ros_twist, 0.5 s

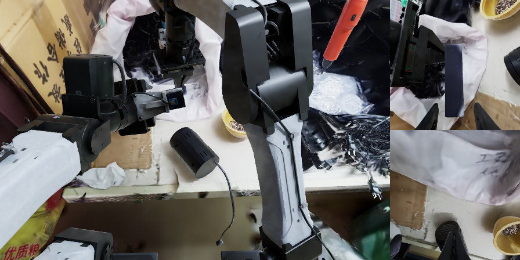R 389 24 137, 6 8 -100, 34 -94 -5, 3. L 311 82 166, 79 -36 -50, -59 -19 -79, 46. Camera -83 -4 552, 62 -2 -78, -2 -100 1

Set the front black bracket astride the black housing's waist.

right_twist: {linear: {x: 0.000, y: 0.000, z: 0.000}, angular: {x: 0.00, y: 0.00, z: 0.00}}
right_gripper: {position: 0.000}
left_twist: {linear: {x: 0.001, y: -0.001, z: -0.001}, angular: {x: 0.00, y: 0.01, z: -0.01}}
left_gripper: {position: 0.000}
